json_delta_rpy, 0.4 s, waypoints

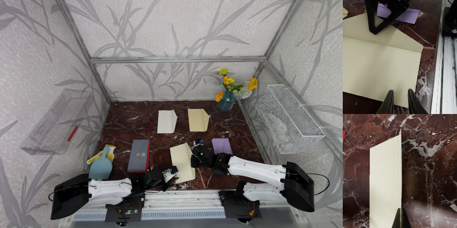R 190 -65 82, 43 38 -82, 16 -92 -35, 1. L 100 33 65, 29 -81 -51, -93 -36 3, 21. Camera -120 60 886, 63 -1 -78, -2 -100 0

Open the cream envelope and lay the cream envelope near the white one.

{"right": {"position": {"x": 16.1, "y": 15.0, "z": 63.8}, "rotation": {"roll": 4.4, "pitch": 1.7, "yaw": -3.4}, "grip": 0.00}, "left": {"position": {"x": 13.5, "y": 74.1, "z": 1.9}, "rotation": {"roll": 12.3, "pitch": 10.9, "yaw": 17.0}, "grip": 0.37}}
